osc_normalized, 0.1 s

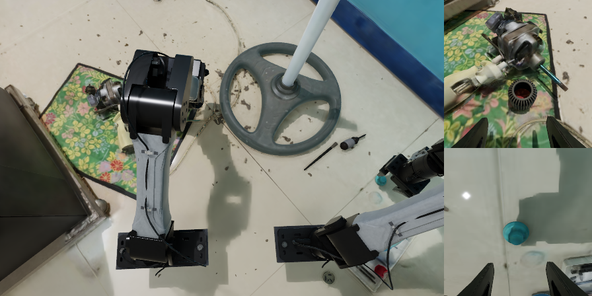R 157 -466 53, -7 1 -100, -79 -62 5, 58. L 426 247 78, 24 76 -60, 95 -31 -2, 65. Camera 52 53 846, 27 -2 -96, -4 -100 1

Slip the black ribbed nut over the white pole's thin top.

[0.003, 0.000, -0.003, -0.004, -0.005, 0.000, -0.26, -0.002, 0.001, -0.004, 0.000, 0.000, 0.000, -0.44]
